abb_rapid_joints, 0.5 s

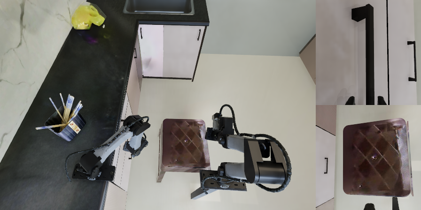R joints 1 77 14 5 -12 8, 253 -272 -5, 52 21 -83, 0 -97 -24, 0. L joints -38 186 71 31 -44 -26, 272 247 -337, 49 51 -71, 0 -81 -58, 24. Camera -158 -16 907, 54 4 -84, 6 -100 -1
T_ROB_R: MoveAbsJ [0.7,77.1,14.2,5.2,-11.7,7.9], vmax, fine, tool0;
T_ROB_R: g_MoveTo 0.0;
T_ROB_L: MoveAbsJ [-38.1,186.0,71.0,30.9,-44.4,-26.3], vmax, fine, tool0;
T_ROB_L: g_MoveTo 23.9;

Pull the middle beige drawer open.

T_ROB_L: MoveAbsJ [-37.0,189.1,72.6,34.3,-43.8,-23.6], vmax, fine, tool0;
T_ROB_L: g_MoveTo 23.0;
